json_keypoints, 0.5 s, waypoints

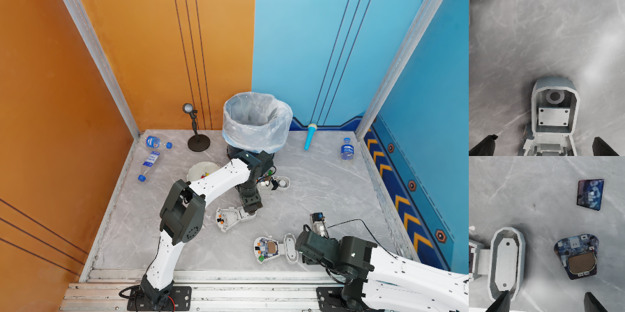R 138 -195 93, 50 1 -87, 4 -100 1, 61. L 307 13 79, 1 -3 -100, -95 -32 0, 80. Camera -123 51 882, 63 1 -77, 1 -100 -1
{"right": {"points": [78.4, -196.7, 196.6, 136.3, -155.1, 92.0, 139.9, -235.8, 93.0]}, "left": {"points": [306.4, 16.6, 198.5, 259.7, -2.4, 78.5, 355.1, 29.3, 78.5]}}

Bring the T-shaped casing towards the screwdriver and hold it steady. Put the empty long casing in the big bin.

{"right": {"points": [34.4, -140.5, 157.0, 118.0, -98.8, 71.7, 119.2, -178.8, 71.3]}, "left": {"points": [304.7, 15.1, 189.0, 255.6, 0.0, 69.3, 351.6, 31.9, 68.7]}}
